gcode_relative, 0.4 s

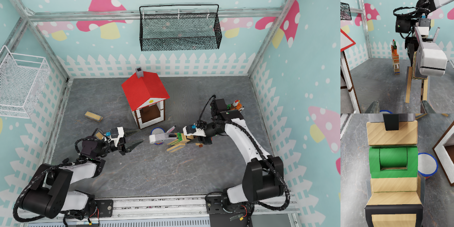R 254 -134 164, -3 76 -65, 98 15 12, 31. L 250 81 207, 28 -95 9, -96 -29 -4, 46. Camera -105 -27 986, 51 -3 -86, -3 -100 2

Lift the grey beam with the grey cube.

T1 G91 G1 X-9.8 Y-4.0 Z0.8 A-1.3 B0.3 C-0.1 S0.0
T2 G91 G1 X38.2 Y24.6 Z-17.5 A1.8 B12.3 C10.5 S46.3
